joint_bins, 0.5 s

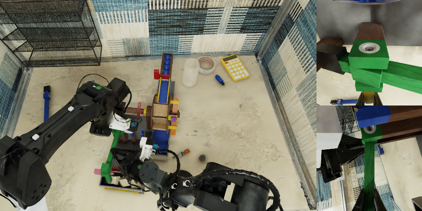R joints 63 107 35 65 12 104, 243 95 121, 62 77 -14, -26 3 -96, 14. L joints -32 115 98 -76 -15 67, 341 146 106, 8 25 -97, -98 17 -4, 13. Camera 19 -46 827, 49 -2 -87, -5 -100 -1

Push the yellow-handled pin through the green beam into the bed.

128 131 127 137 129 122 0 128 128 128 129 128 128 0
